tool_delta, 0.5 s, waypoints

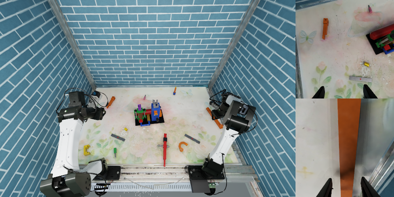R 534 840 496, 1 100 0, 97 -1 26, 42. L -287 599 402, 14 79 60, 97 1 -24, 55. Camera 861, 0 77 64, 100 1 0

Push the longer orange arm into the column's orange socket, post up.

R500499506500500500495 L500500500500500500501
